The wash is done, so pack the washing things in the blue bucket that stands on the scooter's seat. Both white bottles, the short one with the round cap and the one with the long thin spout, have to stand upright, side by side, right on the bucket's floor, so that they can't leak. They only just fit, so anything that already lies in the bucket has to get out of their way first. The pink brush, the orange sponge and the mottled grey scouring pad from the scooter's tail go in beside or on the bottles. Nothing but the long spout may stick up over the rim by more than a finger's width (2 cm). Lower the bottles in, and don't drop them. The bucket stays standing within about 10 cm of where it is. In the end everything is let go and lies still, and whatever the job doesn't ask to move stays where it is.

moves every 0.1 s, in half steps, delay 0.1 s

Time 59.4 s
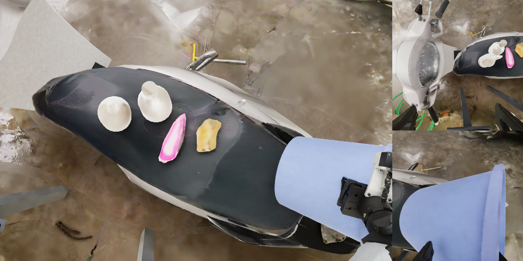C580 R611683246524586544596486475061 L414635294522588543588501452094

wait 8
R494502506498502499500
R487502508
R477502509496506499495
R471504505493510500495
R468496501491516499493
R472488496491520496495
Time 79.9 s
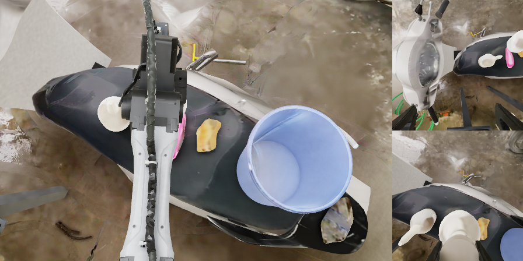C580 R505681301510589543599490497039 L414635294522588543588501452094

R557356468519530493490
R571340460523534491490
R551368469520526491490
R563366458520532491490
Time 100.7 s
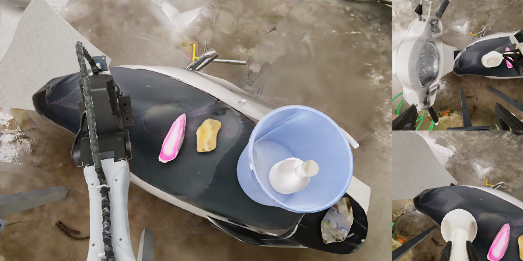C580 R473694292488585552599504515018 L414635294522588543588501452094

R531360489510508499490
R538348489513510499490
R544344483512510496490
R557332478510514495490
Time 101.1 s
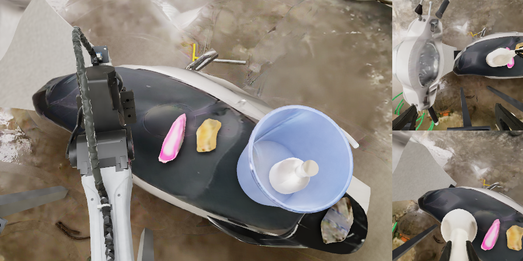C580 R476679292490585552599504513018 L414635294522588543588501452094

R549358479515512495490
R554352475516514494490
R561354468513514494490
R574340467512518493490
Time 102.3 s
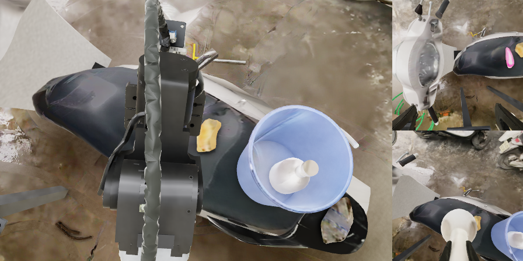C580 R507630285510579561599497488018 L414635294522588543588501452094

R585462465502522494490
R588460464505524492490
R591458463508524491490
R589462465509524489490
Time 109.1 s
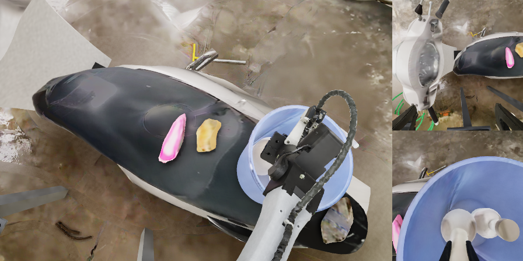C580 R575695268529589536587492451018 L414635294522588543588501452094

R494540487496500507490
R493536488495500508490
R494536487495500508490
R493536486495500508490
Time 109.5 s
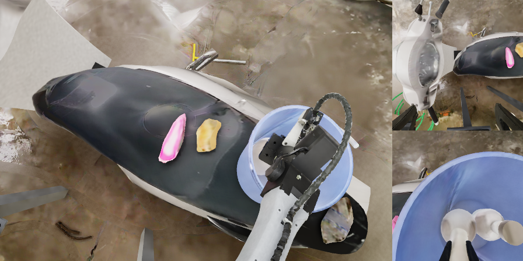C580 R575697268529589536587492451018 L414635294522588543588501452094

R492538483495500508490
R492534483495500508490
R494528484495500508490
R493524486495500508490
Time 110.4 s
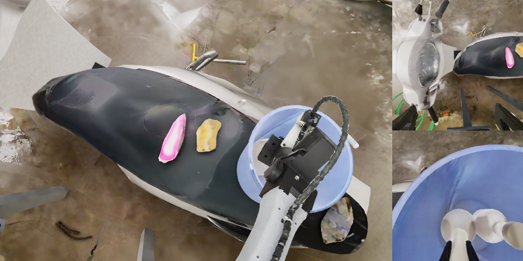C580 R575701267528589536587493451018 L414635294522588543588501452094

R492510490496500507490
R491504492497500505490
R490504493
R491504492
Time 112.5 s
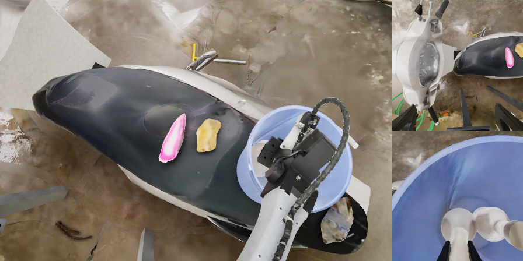C580 R573703264523592531587495451044 L414635294522588543588501452094

R514490511506500494500
R518488516508500491500
R517488518508500491500
R514472516508500491500
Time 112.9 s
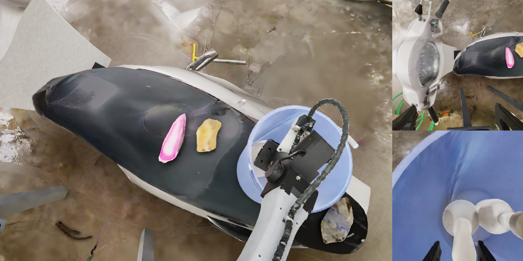C580 R573703264523592531587495451044 L414635294522588543588501452094

R510460511507500493500
R504444505505500496500
R502426501505500496500
R494412491505500496500
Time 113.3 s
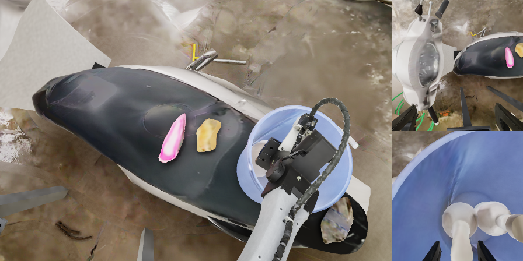C580 R574700264524591532587494451044 L414635294522588543588501452094

R483412479
R464418467
R451424461
R434442462
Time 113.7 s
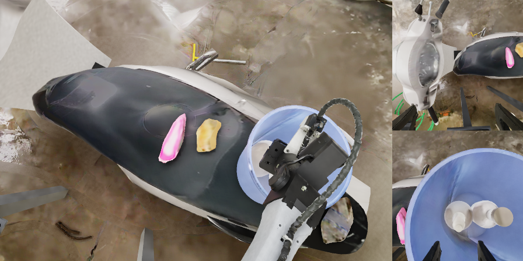C580 R571686262527589535587493451044 L414635294522588543588501452094

R421462463495500504500
R408486476494500506500
R404498486494502506500
R408510491496504507500
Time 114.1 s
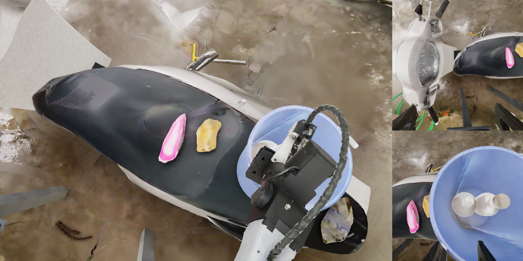C580 R561681258527590535588493452044 L414635294522588543588501452094

R412514496497506505500
R417522499497506505500
R422526502494504506500
R427532505496504507506
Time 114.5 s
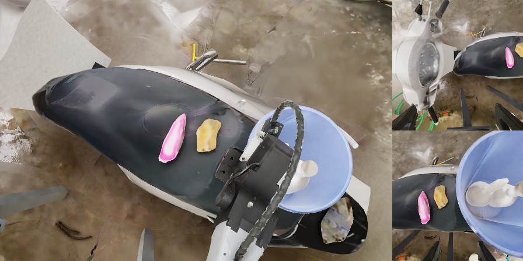C580 R544684259523592532588494454044 L414635294522588543588501452094

R432536509496504507506
R434544507494504506508
R437546509494504506505
R441554510494504506508
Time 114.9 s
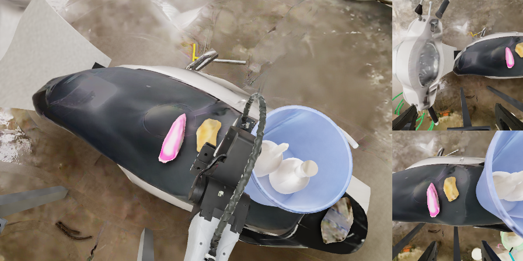C580 R533690260519594529589496455054 L414635294522588543588501452094

R444564509491504506506
R448576507490502505509
R449582505490502505506
R452582504490502505507
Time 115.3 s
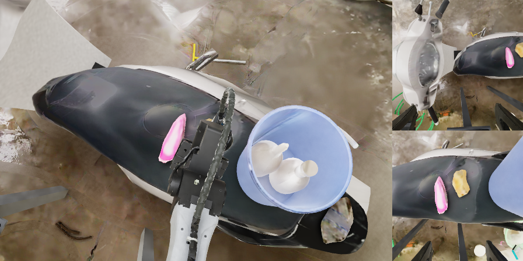C580 R523699261516595525590497457065 L414635294522588543588501452094

R455582507491502503500
R461584505492500502505
R463586502492500502500
R466588502493500500500
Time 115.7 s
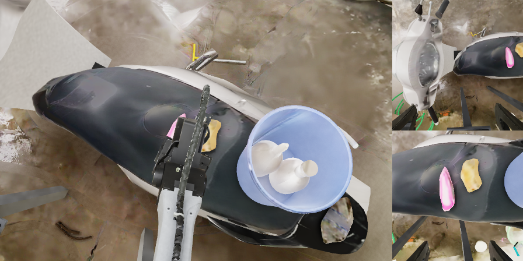C580 R516711261513597521591497458071 L414635294522588543588501452094

R469588504493500500500
R473590501494500498500
R477592502494500498500
R483592501
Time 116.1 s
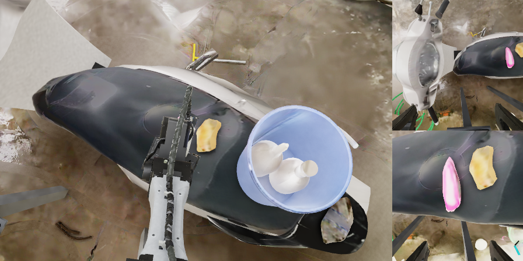C580 R511724262512598517591496460071 L414635294522588543588501452094

R484590502495500497500
R491566499
R494558501
R497552501499500497500
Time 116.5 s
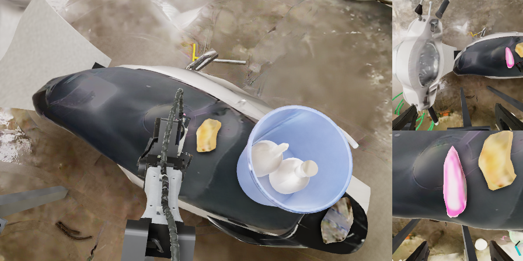C580 R510734263512598516592495460071 L414635294522588543588501452094

R498556496
R497554493495498497500
R497546493495498497500
R497540493
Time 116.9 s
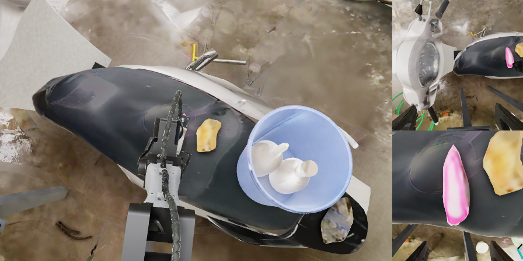C580 R510740263513598516592495460071 L414635294522588543588501452094

R499534494
R501532496
R501532496
R501532496
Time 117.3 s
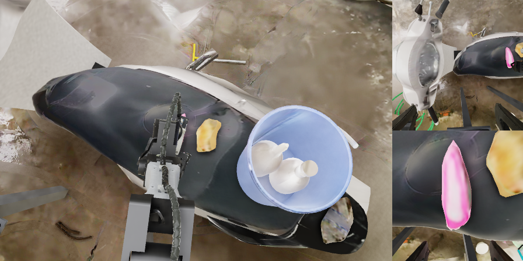C580 R510743264513598517592495461071 L414635294522588543588501452094

R501528496
R499520497
R501514498
R501512498
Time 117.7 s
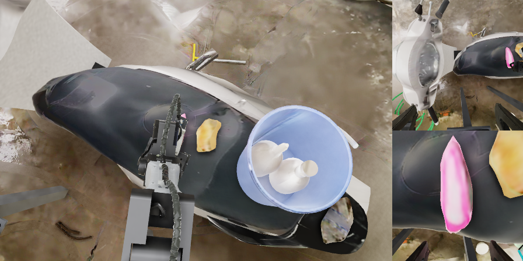C580 R510746264513598516592495461071 L414635294522588543588501452094

R501512496
R500514493
R500512493
R499508494
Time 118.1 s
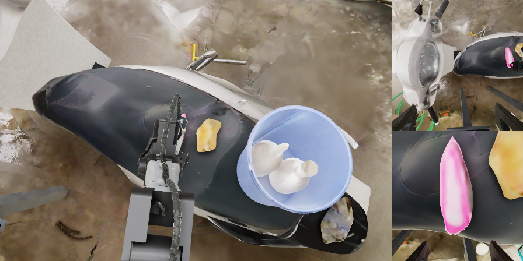C580 R510747263513598515592494460071 L414635294522588543588501452094

hold
hold
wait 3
R501522506
R503544514499500497500
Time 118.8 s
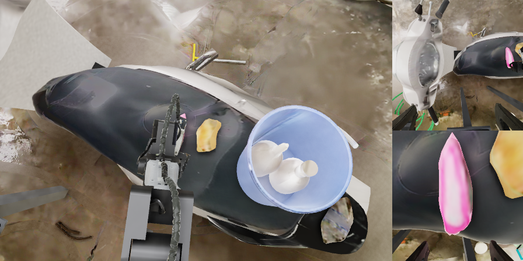C580 R510747263514598515592493461071 L414635294522588543588501452094

R505560518
R506560516501498496500
R509546515
R510536518505498496500
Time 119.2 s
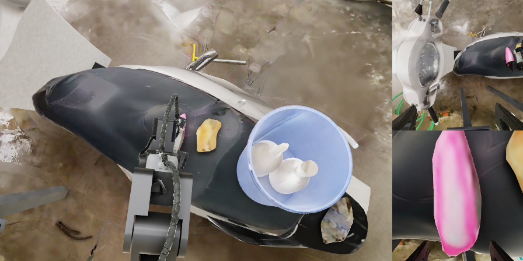C580 R510758264515598513592491461071 L414635294522588543588501452094

R507522514
R507514512
R506508506
R506504506
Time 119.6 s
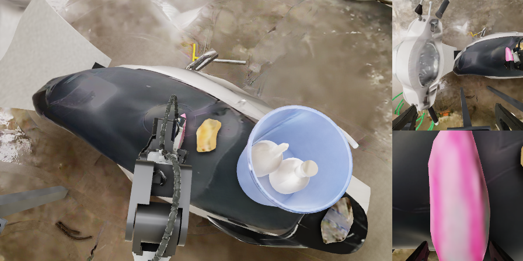C580 R511761266516598514592491462071 L414635294522588543588501452094

R505504503501500498460
R504502501500500500460
R503502499500500500460
R504502498500500500460
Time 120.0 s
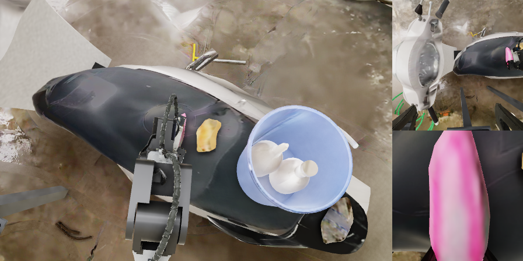C580 R511761267516598515592491462046 L414635294522588543588501452094

R504502498500500500460
R503502499500500500460
R501480498
R499458497
R500418493
R500378493
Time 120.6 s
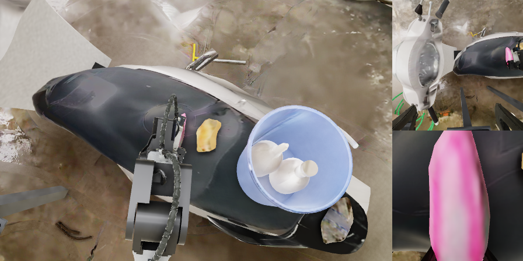C580 R511760266516598514592490462046 L414635294522588543588501452094

R507344497
R511336498504502501490
R519344481498504503490
R524354463494504506490
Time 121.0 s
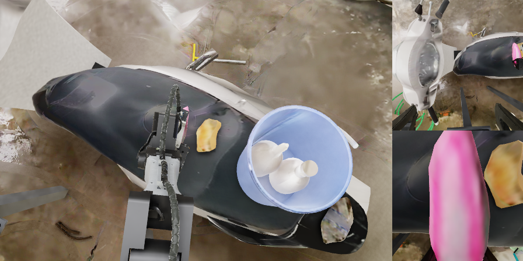C580 R512739268517597519592492462046 L414635294522588543588501452094

R533360457491506506490
R536356464495504508490
R542352472499502509490
R545352472502502508490
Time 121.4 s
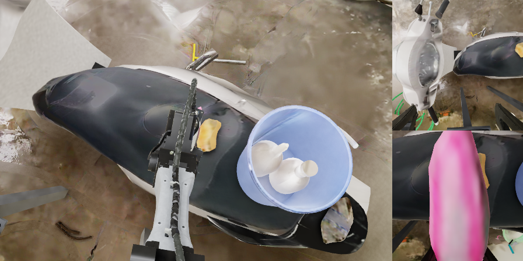C580 R519716265516597517591492459046 L414635294522588543588501452094

R553358466500502507490
R556364462499500509490
R564370460499500509490
R568374458498500511490
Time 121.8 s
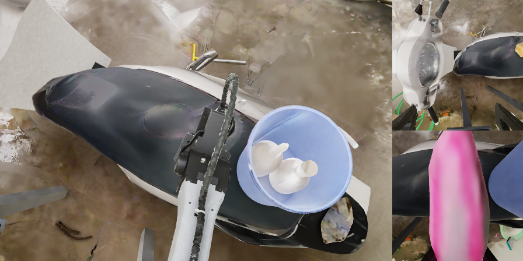C580 R529699263515597518590494456046 L414635294522588543588501452094

R569386459498498511490
R568394461500498512490
R560418463497496512490
R552442464493496515490
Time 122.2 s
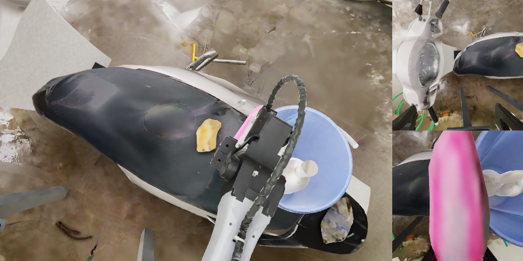C580 R545681260515597519588495453046 L414635294522588543588501452094

R548466469492494516490
R548474469492494516490
R553478473495496516490
R559478476497496515490
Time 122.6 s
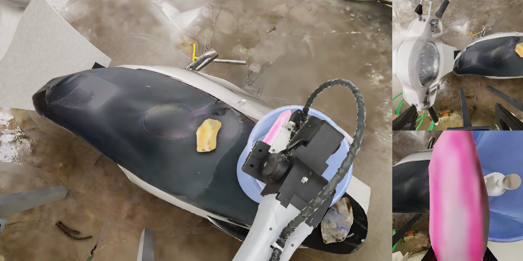C580 R559675256511598515588497452046 L414635294522588543588501452094

R558488480498496513490
R554496483498496513490
R530498486500496512490
R523504491502496511490
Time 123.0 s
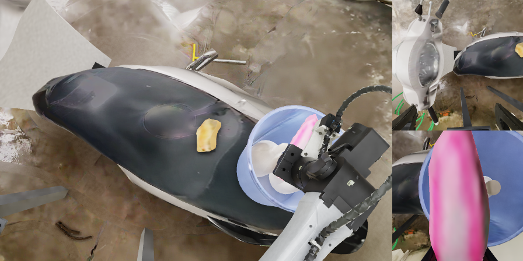C580 R571675255509599514588499452046 L414635294522588543588501452094

R516506494502498511490
R520508499503498509490
R519506500505500508490
R512506500505500508490
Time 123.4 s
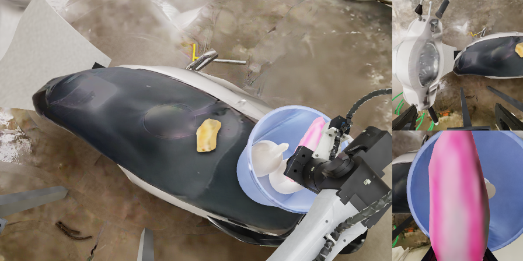C580 R576678254506599513588500452046 L414635294522588543588501452094

R505502503506498506490
R504502505506498506490
R504502505504500505490
R506502506505500503490
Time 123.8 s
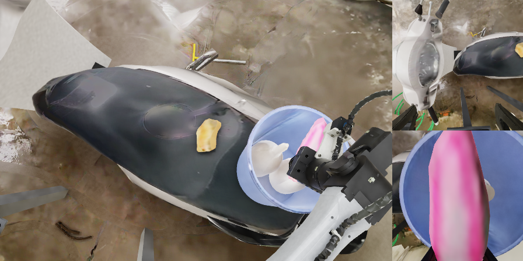C580 R578681254505599512588501453046 L414635294522588543588501452094

R506504506505500503490
R505500503505500503490
R503496502505502503490
R503492502507502504490
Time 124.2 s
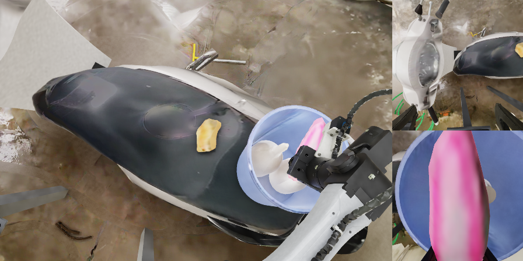C580 R578683254504599511588502453046 L414635294522588543588501452094

R501488503508502503490
R498488503508502503490
R498488503506500502490
R498488503506500502490
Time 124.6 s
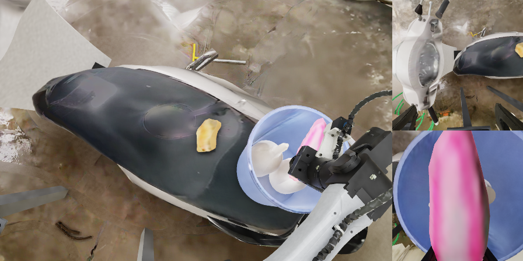C580 R579683254503599512588503453046 L414635294522588543588501452094

R499490502
R499490502
R499490502
R499490502
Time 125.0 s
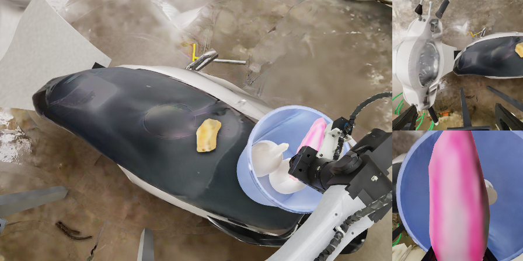C580 R579683255502599514588505453046 L414635294522588543588501452094

R500490500
R500490500
R500490500
R500492500
R500492500
R500492500
R500492500
R500494500
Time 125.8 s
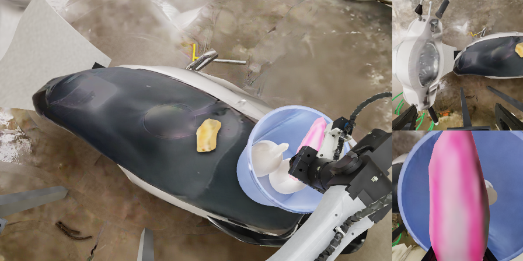C580 R579682255502599514588505453046 L414635294522588543588501452094

hold
hold
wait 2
R501524496499500502490
R503546492496500502490
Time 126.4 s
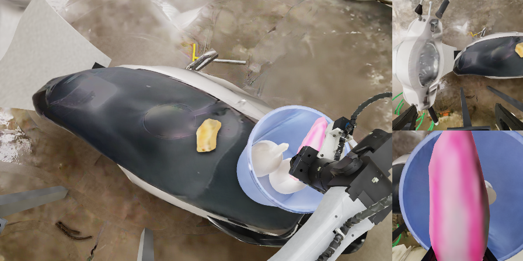C580 R579682255503599515588504453046 L414635294522588543588501452094

R502570487494500506490
R505584484492500509490
R508590484492502509490
R508596484491502511490
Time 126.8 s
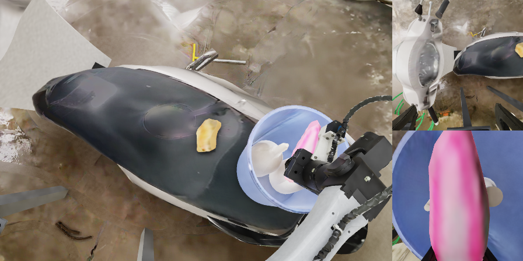C580 R579689253502599513588505453046 L414635294522588543588501452094

R503588488490500512490
R499592487490500512490
R497592486490500512490
R494590484490500512490
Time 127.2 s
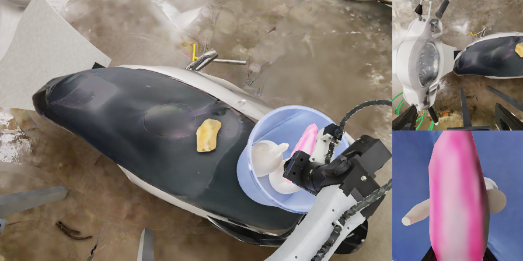C580 R580695252500599512588505453046 L414635294522588543588501452094

R495578485491500511490
R494574487491500511490
R494570487492500509490
R493572486491502511490
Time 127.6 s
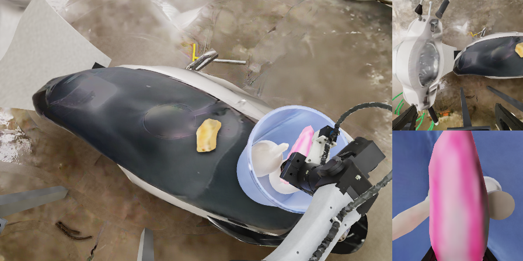C580 R580700252500599512588505453046 L414635294522588543588501452094

R492574483491502511490
R492572483491502511490
R490572482491502511490
R492570483491502511490
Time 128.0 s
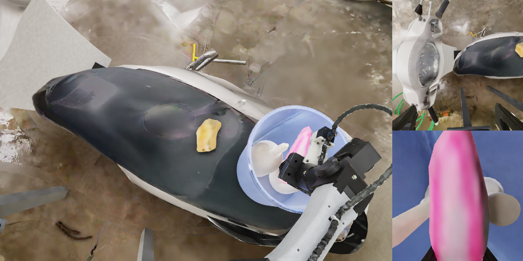C580 R580703252500599512588505453046 L414635294522588543588501452094

R489564483491500511490
R489558483491500511490
R489554483491500511490
R489552483491502511490
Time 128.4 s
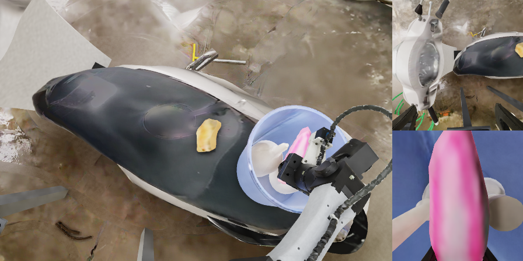C580 R580705252500599512588505453046 L414635294522588543588501452094

R488552482490502512490
R488548482491502511490
R490530489493500507490
R494508494
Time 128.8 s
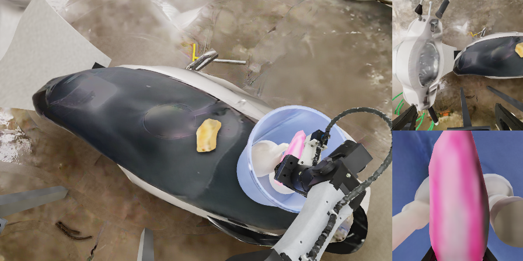C580 R579712250496600508588508453046 L414635294522588543588501452094

R502496501
R502494501
R502494501
R502494501
R502494501
R502494501
R502494501
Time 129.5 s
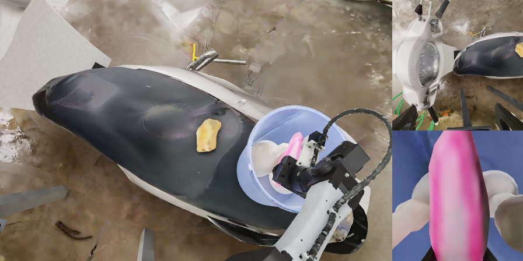C580 R579711250496600508588508453046 L414635294522588543588501452094

hold
hold
hold
hold
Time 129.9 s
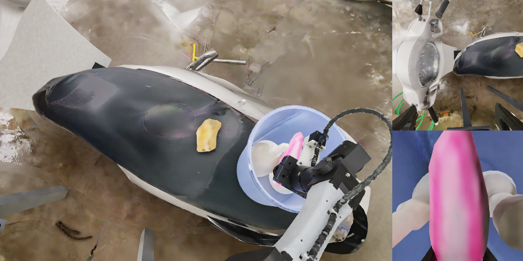C580 R579711250496600508588507453046 L414635294522588543588501452094

R499500502501500498515
R499500502501500498515
R499500502501500498514
hold
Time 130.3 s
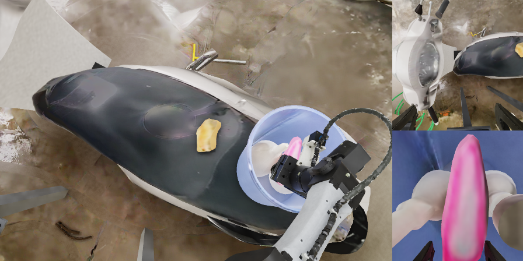C580 R579711250496600507588507453060 L414635294522588543588501452094

hold
hold
R500484500
R499466502
